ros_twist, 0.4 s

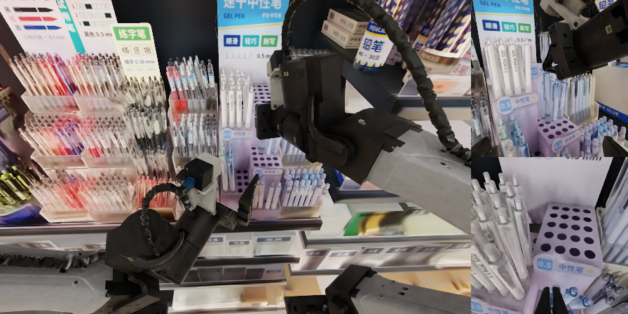R 321 -95 294, 92 16 -37, 18 -98 2, 5. L 189 -12 249, 83 -52 20, -53 -85 -2, 93. Camera -84 -1 544, 72 -5 -69, -4 -100 2

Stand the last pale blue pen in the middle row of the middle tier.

right_twist: {linear: {x: 0.005, y: -0.005, z: -0.044}, angular: {x: 0.02, y: 0.01, z: 0.00}}
right_gripper: {position: 0.000}
left_twist: {linear: {x: 0.000, y: 0.000, z: 0.000}, angular: {x: 0.00, y: 0.00, z: 0.00}}
left_gripper: {position: 0.093}
